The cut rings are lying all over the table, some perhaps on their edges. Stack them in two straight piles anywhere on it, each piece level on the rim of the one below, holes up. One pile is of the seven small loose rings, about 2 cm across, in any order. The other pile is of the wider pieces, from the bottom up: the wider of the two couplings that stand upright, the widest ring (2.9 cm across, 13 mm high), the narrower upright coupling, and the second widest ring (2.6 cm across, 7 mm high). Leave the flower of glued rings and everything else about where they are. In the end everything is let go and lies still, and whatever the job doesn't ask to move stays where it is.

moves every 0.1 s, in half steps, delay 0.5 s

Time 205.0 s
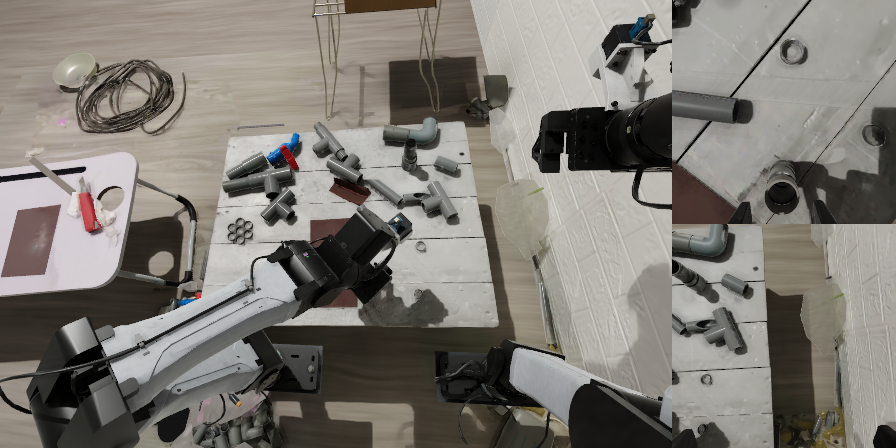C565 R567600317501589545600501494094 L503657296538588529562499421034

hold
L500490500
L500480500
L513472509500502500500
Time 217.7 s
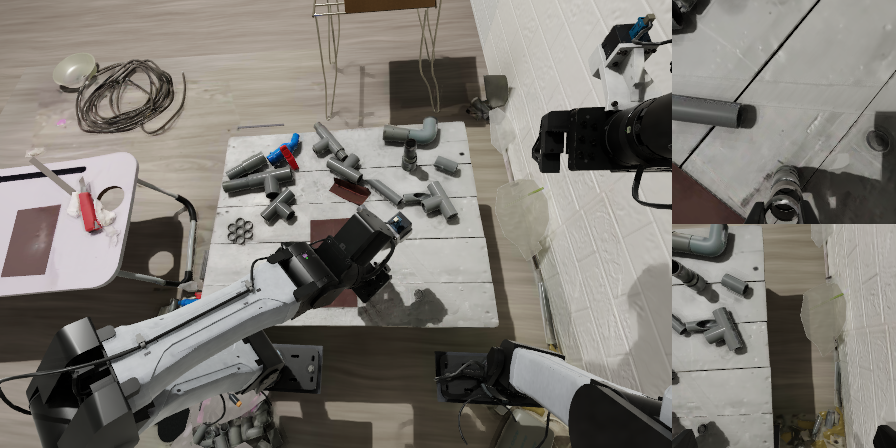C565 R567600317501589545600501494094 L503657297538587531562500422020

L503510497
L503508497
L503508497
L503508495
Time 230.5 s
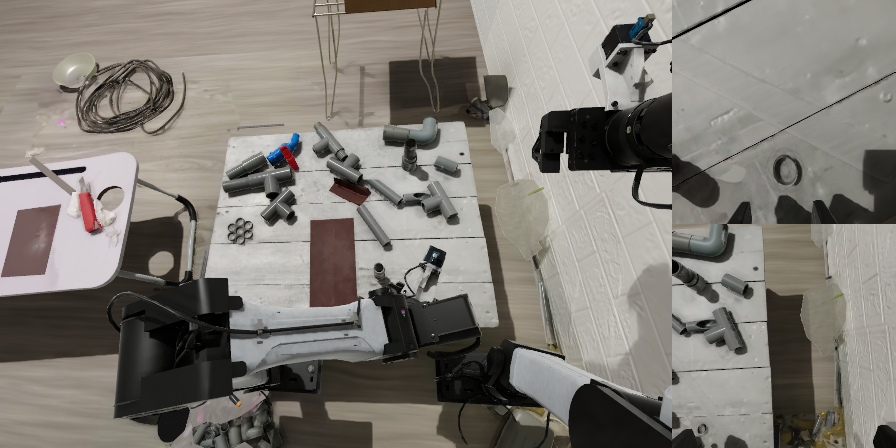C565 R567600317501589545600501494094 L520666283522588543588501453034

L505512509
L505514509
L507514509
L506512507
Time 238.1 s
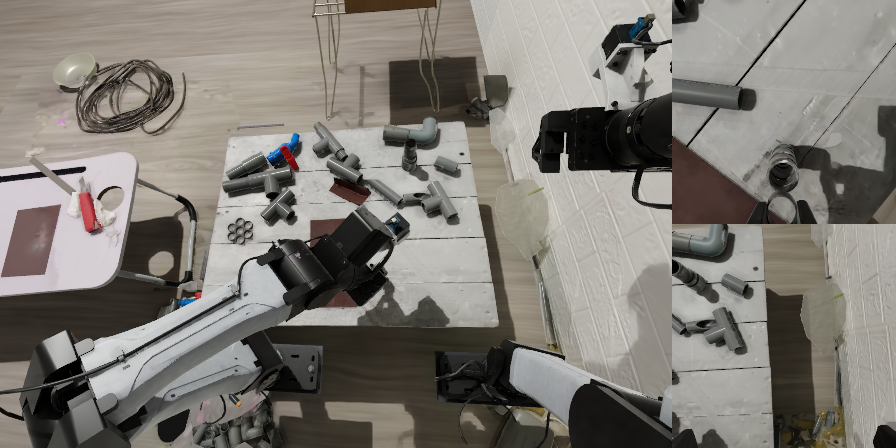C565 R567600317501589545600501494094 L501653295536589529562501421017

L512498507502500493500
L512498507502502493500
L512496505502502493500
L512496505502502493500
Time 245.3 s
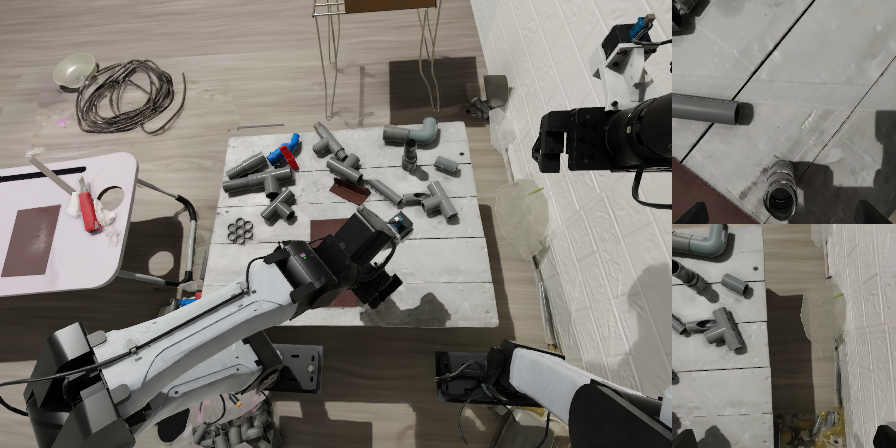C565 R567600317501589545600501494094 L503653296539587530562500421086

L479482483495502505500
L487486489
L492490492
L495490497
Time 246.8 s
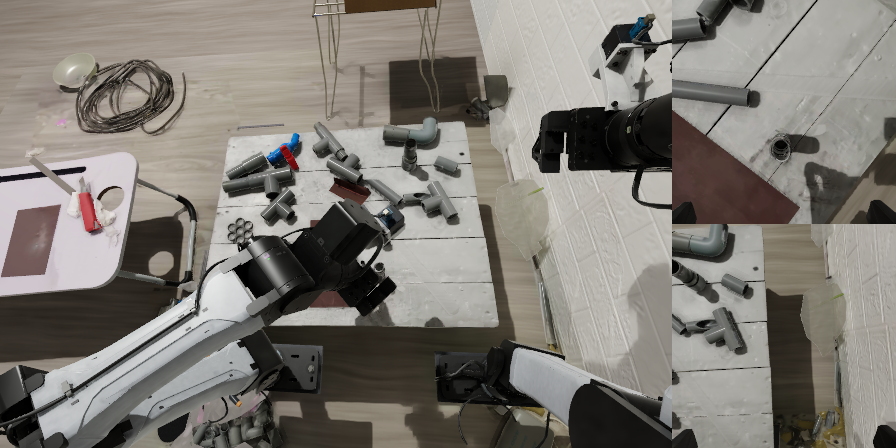C565 R567600317501589545600501494094 L499641292539587530562500421094

hold
hold
hold
hold
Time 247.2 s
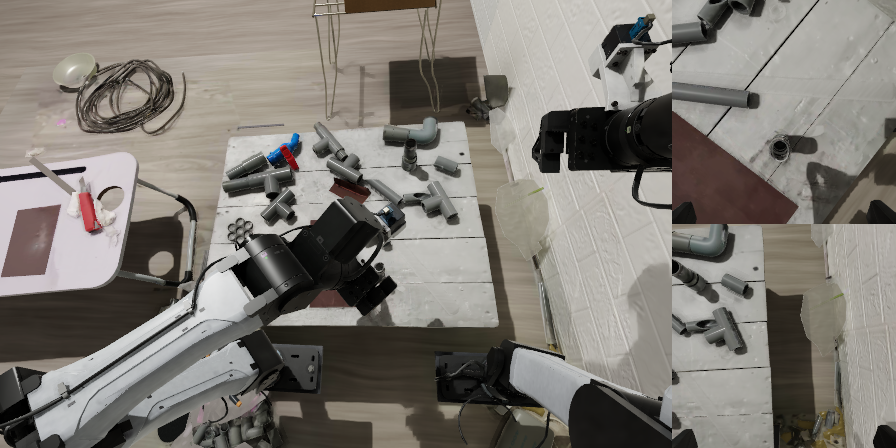C565 R567600317501589545600501494094 L499639292539587530561499421094

hold
hold
hold
hold
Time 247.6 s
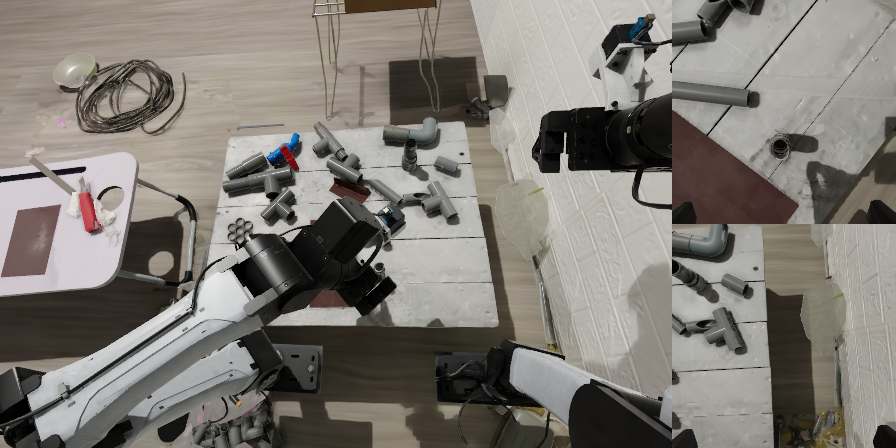C565 R567600317501589545600501494094 L499640292539587530561499421094

hold
hold
hold
hold
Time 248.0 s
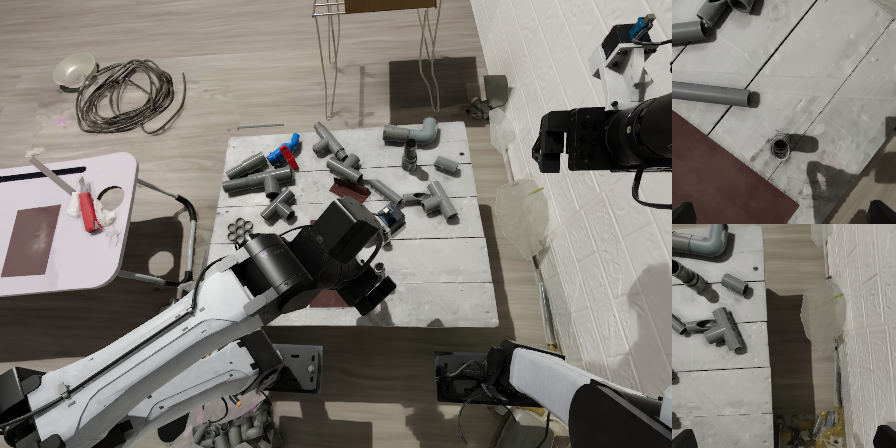C565 R567600317501589545600501494094 L499640292539587530561500421094

done
